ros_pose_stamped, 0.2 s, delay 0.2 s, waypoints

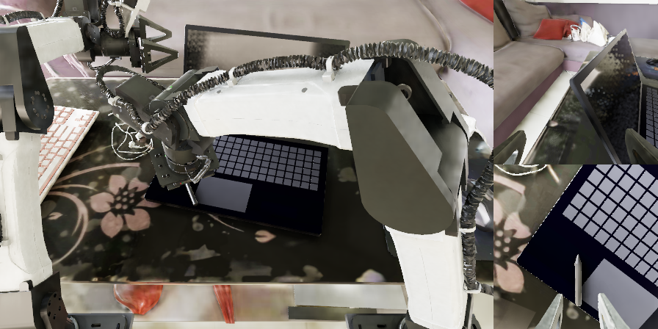R 268 103 80, 32 15 -94, 40 -91 0, 35. L 572 166 176, 29 -94 -18, -95 -30 3, 94. Camera -82 -13 549, 62 0 -78, 0 -100 0
right_pose: {position: {x: 0.2680, y: 0.1030, z: 0.0803}, orientation: {x: -0.963, y: -0.203, z: -0.175, w: 0.039}}
right_gripper: {position: 0.0354}
left_pose: {position: {x: 0.5721, y: 0.1662, z: 0.1764}, orientation: {x: 0.626, y: -0.447, z: 0.508, w: 0.388}}
left_gripper: {position: 0.0940}

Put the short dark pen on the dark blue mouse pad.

right_pose: {position: {x: 0.2676, y: 0.1024, z: 0.0673}, orientation: {x: -0.964, y: -0.204, z: -0.166, w: 0.032}}
right_gripper: {position: 0.0364}
left_pose: {position: {x: 0.5723, y: 0.1664, z: 0.1755}, orientation: {x: 0.622, y: -0.450, z: 0.509, w: 0.389}}
